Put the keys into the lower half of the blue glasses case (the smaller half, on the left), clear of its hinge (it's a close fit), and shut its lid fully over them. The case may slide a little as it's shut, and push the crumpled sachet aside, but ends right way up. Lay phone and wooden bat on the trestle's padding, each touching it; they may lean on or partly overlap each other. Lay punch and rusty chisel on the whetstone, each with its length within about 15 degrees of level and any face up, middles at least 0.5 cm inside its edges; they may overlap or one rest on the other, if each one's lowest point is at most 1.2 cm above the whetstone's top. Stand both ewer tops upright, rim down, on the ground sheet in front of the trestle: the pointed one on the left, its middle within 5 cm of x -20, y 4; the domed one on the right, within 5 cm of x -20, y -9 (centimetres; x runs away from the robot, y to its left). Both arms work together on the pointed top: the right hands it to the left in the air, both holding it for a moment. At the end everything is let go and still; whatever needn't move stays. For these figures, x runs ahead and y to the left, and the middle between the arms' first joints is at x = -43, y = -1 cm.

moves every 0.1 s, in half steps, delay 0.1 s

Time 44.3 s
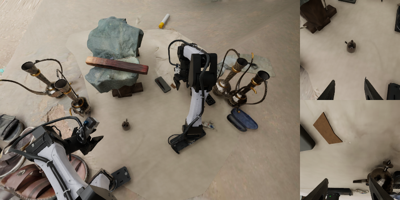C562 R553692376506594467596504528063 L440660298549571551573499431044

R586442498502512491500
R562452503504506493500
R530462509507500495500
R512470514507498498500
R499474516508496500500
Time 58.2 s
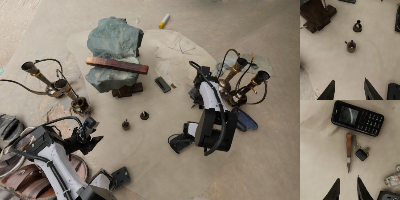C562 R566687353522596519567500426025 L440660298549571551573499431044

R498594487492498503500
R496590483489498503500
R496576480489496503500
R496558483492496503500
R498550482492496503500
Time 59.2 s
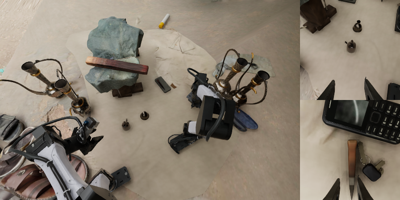C562 R567702355521596519566500425025 L440660298549571551573499431044

R495518485496496502500
R495510493
R497506494
R497506494
R497506494
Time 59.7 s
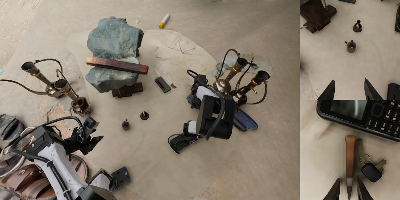C562 R567704353521596518568499426025 L440660298549571551573499431044

R497506494
R497506494
R497506494
R497506494
R497506494
R497506494
R497506494
R497506494499500501475
R497506494499500501475
R495506493497500503491
R495506493497500503491
R495506493497500503491
R494476495
R494448495
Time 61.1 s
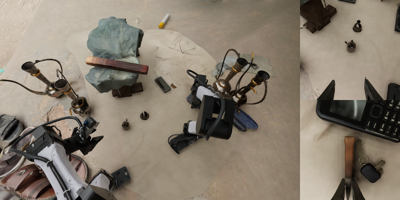C562 R567704353522596518568498427010 L440660298549571551573499431044

R473430524501478501491
R455420567511456500491
R433434596515432498491
R418454598511418500491
R409474593506410500491
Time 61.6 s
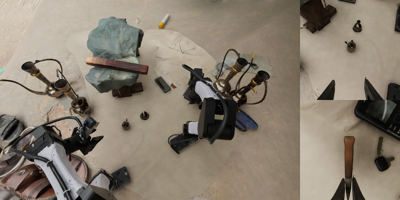C562 R558696357515597519583498444010 L440660298549571551573499431044

R405474597507406501491
R402472600510404501491
R401470602510404501491
R401470599509402502491
R398472599509402502491
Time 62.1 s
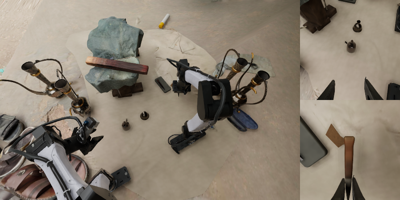C562 R541695374501597522600499501010 L440660298549571551573499431044

R407476586509412502491
R418480571509422502491
R443494548506444503491
R462508533506462503491
R474512522506478503491
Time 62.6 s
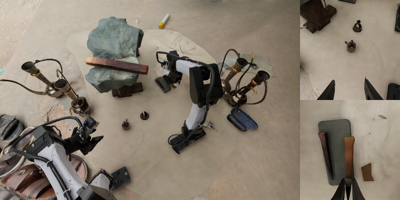C562 R528697387489597520588500547010 L440660298549571551573499431044

R481512521507488504491
R484514512506492503491
R486520503501494501491
R487514499
R489506500
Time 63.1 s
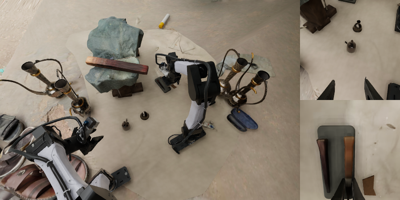C562 R527700389487597523585499552010 L440660298549571551573499431044

R489504500
R489504500
R489504500
R489504500
R490504499
R490504499
R490504499
R491504498
R491504498
R491504498
R491504498
R493504499
R493504499
R493504499
R493502499
R493504499
R490504496
R486504495
R486504495497498503514
R487504493497498503511
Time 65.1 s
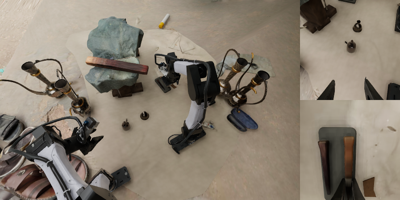C562 R526701390488596523585498553011 L440660298549571551573499431044

R491504495497500503508
R500504497
hold
R500504497
R504476493
R508450488
R544438467492516500531
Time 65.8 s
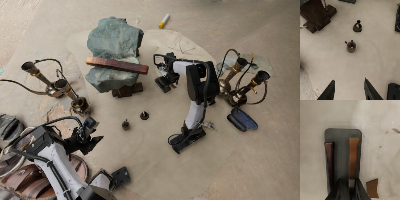C562 R524700388487597521584499555021 L440660298549571551573499431044

R580428457491528498531
R614428450496538496514
R634438443494544492500
R640456425487544491500
R643464422485544489500
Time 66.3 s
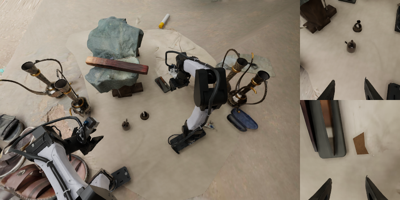C562 R541694374491599507593506537052 L440660298549571551573499431044

R645464419485542486500
R645464419485538484500
R636466424485532481500
R624470427486528479500
R601470443491520481500
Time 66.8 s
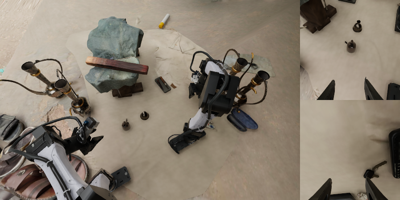C562 R566691357492599491599508505052 L440660298549571551573499431044

R583470457495514482500
R557472476499504483500
R539472490502500486500
R528472496504498487500
R527472497504500487500
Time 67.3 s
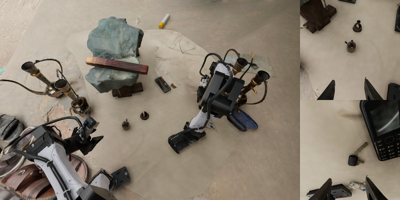C562 R575690350494599485600506497052 L440660298549571551573499431044

R528472499505500488500
R528472499505502488500
R523476502505500488500
R513482501505500491500
R508490500
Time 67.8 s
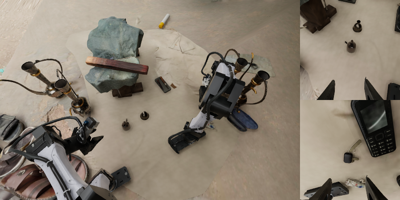C562 R578688350498599487600502497052 L440660298549571551573499431044

R503496500
hold
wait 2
R498520496500508500500
R498538490500514500500
R495566482499516501500
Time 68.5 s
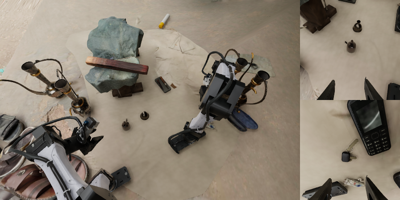C562 R579688350500599488600500497052 L440660298549571551573499431044

R490584475494516503500
R489580476493512505500
R486572477492510506500
R486560477490506507500
R486552479490506507500
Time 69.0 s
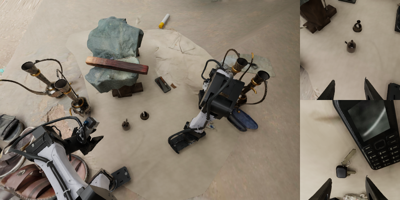C562 R579699350501600491600498491052 L440660298549571551573499431044

R487540482492504506500
R487532482492504506500
R487526482492504506500
R488526484493504505500
R488526484493504505500
R488524484492504506500
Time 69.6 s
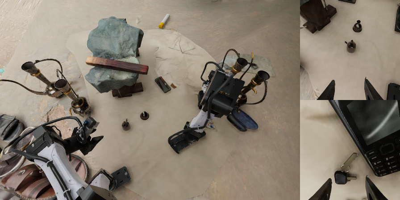C562 R579702349501599490600498490052 L440660298549571551573499431044

R488518486495504506500
R493510493
R494508495
R495508493
R495508493
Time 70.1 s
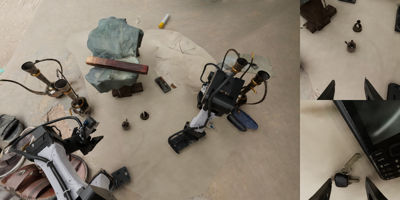C562 R579703348499599488599499489052 L440660298549571551573499431044

R495508493
R495508493
R495508493
R495508493
R495508493
R495508493
R495508493
R495508493497500503495
R495508493497500503495
R493508493497500503494
R493508493497500503494
R491508495499500504494
R488508495497500506494
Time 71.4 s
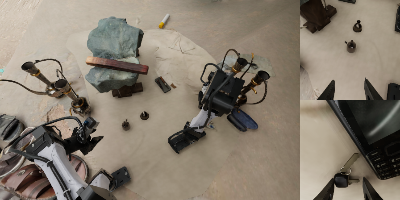C562 R579703348501599487599497489042 L440660298549571551573499431044

R486508495499500507494
R486506495499500507494
R486508495499500507495
R486506495499500507495
R486506495499500507507
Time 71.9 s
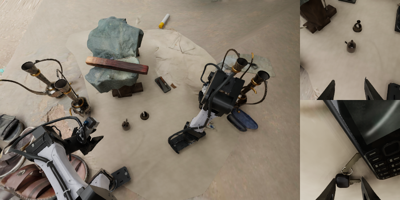C562 R580703348502599487599497489038 L440660298549571551573499431044

R486506495499500507500
R486506495499500507500
R486506495499500507500
R486506495499500507500
R486506495499500507500
R486506495499500507500
R486506495499500507500
R486506495499500507500
R486506495499500507500
R486508495499500507500
R486506495499500507500
R486506495499500507500
R486478495499500507500
R486448495499500507500
R486434479507526504500
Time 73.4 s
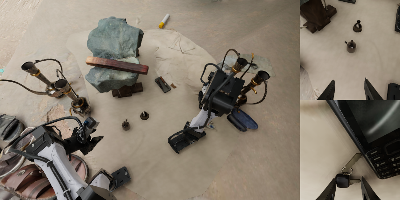C562 R578703346499599484599499489038 L440660298549571551573499431044

R504424484522552493500
R509438473528576490500
R499464453524588495500
R498482449520592499500
R500482456520594499500
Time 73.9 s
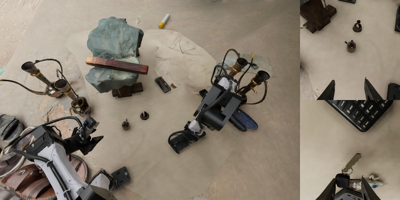C562 R577695336496600494588500452038 L440660298549571551573499431044

R509480470521594498500
R513480477521594498500
R523480483523594499500
R531480487521594501500
R542478495523594499500
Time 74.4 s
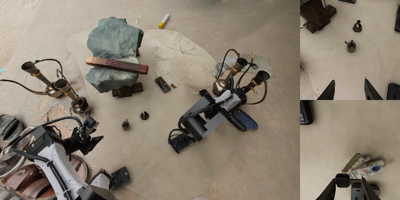C562 R579694328496600506541507409038 L440660298549571551573499431044

R554478501523592499500
R568476503524592500500
R579472505526594502500
R599468507527594500500
R616460509527594497500
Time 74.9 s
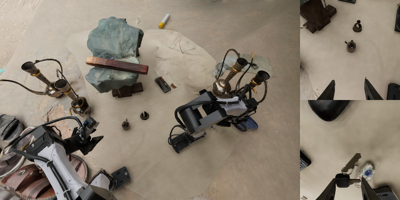C562 R590693326502598518480518404038 L440660298549571551573499431044

R626458507527592497500
R626458505527590500500
R611460504524576500500
R591462505521562498500
R561466507515540495500
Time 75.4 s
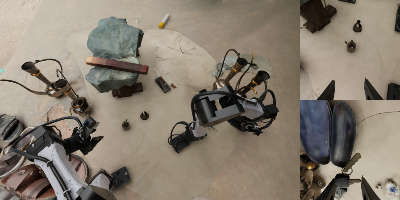C562 R611691327513596526432528432038 L440660298549571551573499431044

R540468507508522494500
R529470507507510493500
R529470507504506490500
R527470506504502490500
R527470506504502490500
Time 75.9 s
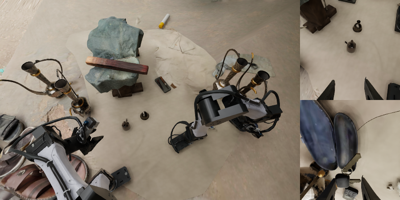C562 R614690327515595528423529443038 L440660298549571551573499431044

R520476505502500491500
R511486502
R504492501
R504494501
R503496500
